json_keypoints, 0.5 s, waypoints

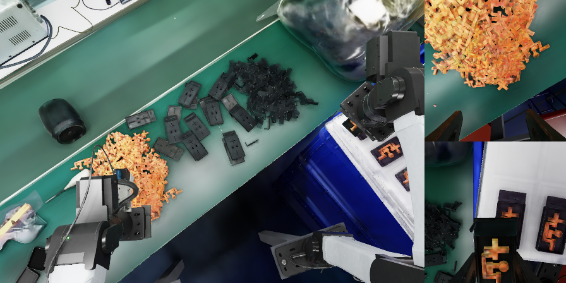R 255 -377 228, 10 -36 -93, -93 -36 4, 40. L 216 180 114, 15 -5 -99, -26 -96 1, 73. Camera 152 -2 779, 27 -8 -96, -31 -95 0
{"right": {"points": [243.6, -333.5, 339.8, 283.5, -365.6, 227.2, 227.3, -387.6, 229.7]}, "left": {"points": [198.6, 185.4, 232.6, 203.9, 135.2, 114.3, 228.4, 224.8, 113.8]}}

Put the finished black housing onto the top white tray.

{"right": {"points": [259.3, -460.7, 338.6, 291.3, -486.4, 223.1, 243.4, -499.5, 223.4]}, "left": {"points": [198.4, 185.5, 232.7, 203.6, 134.7, 114.4, 228.4, 225.3, 113.9]}}
